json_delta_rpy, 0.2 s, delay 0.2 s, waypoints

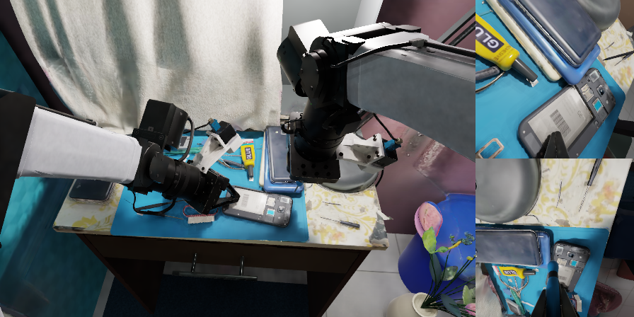R 364 -71 110, 16 8 -98, -99 -1 -16, 12. L 365 39 22, 19 -69 -70, -65 -62 44, 0. Camera 50 -4 546, 61 6 -79, 8 -100 -2

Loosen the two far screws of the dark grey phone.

{"right": {"position": {"x": -1.3, "y": -1.0, "z": 1.1}, "rotation": {"roll": 0.1, "pitch": -0.1, "yaw": 0.3}, "grip": 0.00}, "left": {"position": {"x": -2.3, "y": 6.6, "z": -10.2}, "rotation": {"roll": 1.9, "pitch": -1.1, "yaw": -0.2}}}
